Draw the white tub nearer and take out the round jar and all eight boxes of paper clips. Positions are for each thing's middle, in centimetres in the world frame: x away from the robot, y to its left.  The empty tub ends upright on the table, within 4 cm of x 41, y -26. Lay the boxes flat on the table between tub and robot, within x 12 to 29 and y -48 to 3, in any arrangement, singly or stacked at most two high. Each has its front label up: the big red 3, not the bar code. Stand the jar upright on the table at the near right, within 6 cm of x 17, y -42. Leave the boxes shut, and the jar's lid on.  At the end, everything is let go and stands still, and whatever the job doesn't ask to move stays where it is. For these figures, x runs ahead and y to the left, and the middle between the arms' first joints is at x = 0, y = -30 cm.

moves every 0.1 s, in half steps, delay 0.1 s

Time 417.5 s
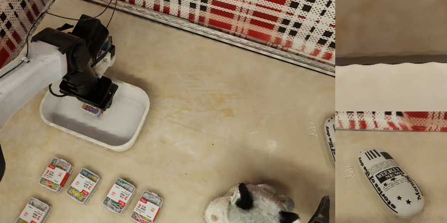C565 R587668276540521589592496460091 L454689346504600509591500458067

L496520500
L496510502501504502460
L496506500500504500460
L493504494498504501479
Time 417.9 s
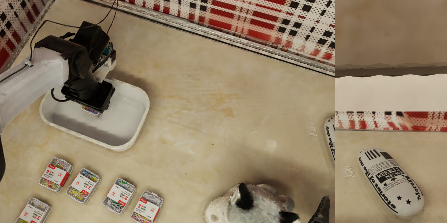C565 R587668276540521589592496460091 L454692346504599510591501458049

L494504490496504502480
L490474487494504502480
L489446485493504503490
L488400481491504504490
L491360484494502502490
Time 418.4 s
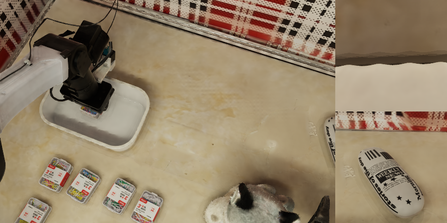C565 R587668276540521589592496460091 L454688345503600508591501458049

L491350473500502500490
L491354456506502498490
L485400422
L486436407
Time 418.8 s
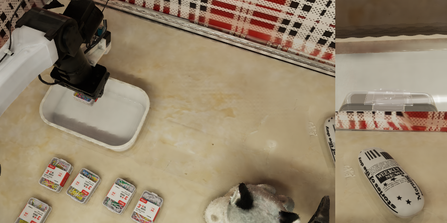C565 R587668276540521589592496460091 L454670343504599510590501457049

L482470397
L488486427502500499490
L490490439506498498490
L490490439509498494490
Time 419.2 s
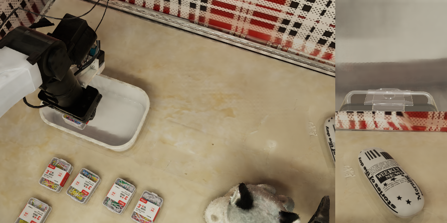C565 R587668276540521589592496460091 L452669329502600506590501456049

L487490421509498494490
L492482443510498494490
L495482446510498494490
L496490441510498494490
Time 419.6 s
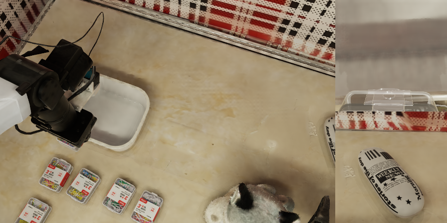C565 R587668276540521589592496460091 L450670316503600507590500455049

L489498420507498495490
L491492437507498495490
L491490441507496495490
L491496437507496497490
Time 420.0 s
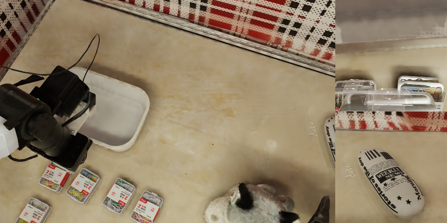C565 R587668276540521589592496460091 L448671305504600508589500455049

L486502417
L487498432
L488498438505494496490
L485502433505494496490
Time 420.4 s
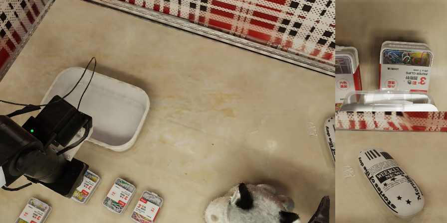C565 R587668276540521589592496460091 L447672293504600509589500455049

L483508416503496497490
L487502436503496497490
L491514445505494496490
L492532443505492496490
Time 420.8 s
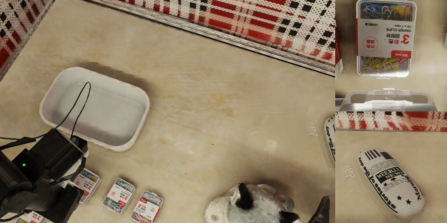C565 R587668276540521589592496460091 L446673282506599510589499454049

L492546432505494496490
L496556452506494493490
L501566476508492493490
L504558494508492493490
